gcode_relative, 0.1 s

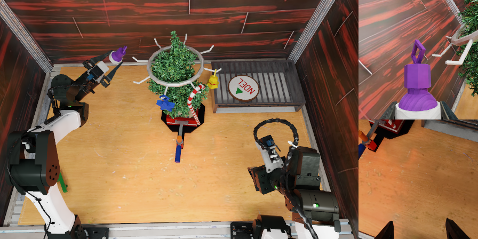R 179 -279 213, 56 20 -80, 33 -94 -1, 58. L 529 166 307, 64 -74 21, -52 -61 -60, 42. Camera -20 -46 924, 46 0 -89, -2 -100 -2

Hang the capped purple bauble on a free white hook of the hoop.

T1 G91 G1 X0.0 Y0.6 Z0.0 A0.0 B0.0 C0.0 S58.9
T2 G91 G1 X-0.2 Y-0.1 Z0.6 A0.0 B0.2 C0.0 S0.0
